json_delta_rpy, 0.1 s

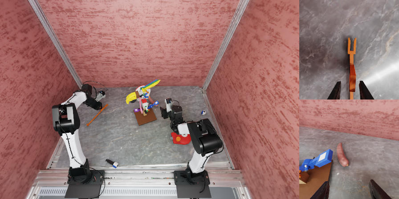R 440 -173 118, 88 34 -34, 36 -93 0, 56. L 480 341 55, 27 -16 -95, -51 -86 0, 26. Camera -124 -60 889, 64 0 -77, 0 -100 0

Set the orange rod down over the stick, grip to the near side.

{"left": {"position": {"x": 1.1, "y": -0.9, "z": -2.4}, "grip": 0.28}}
